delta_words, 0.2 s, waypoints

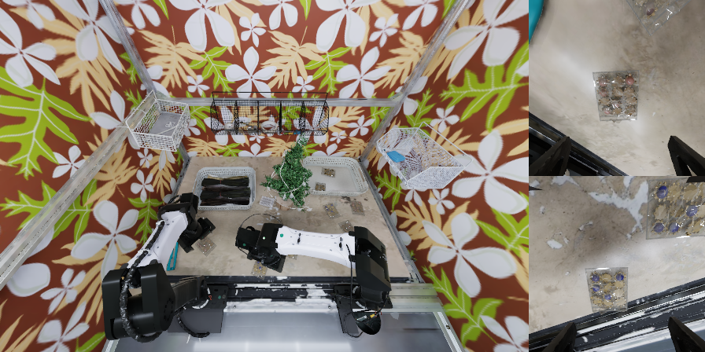R 8 721 161, -1 100 0, 93 1 -35, 86. L -264 720 240, 0 100 -1, 67 0 74, 85. Camera 800, 0 78 63, 100 0 0

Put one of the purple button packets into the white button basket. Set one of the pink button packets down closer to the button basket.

R left 10 down 2 near 8 tipright 2 open 1 L right 0 open 1
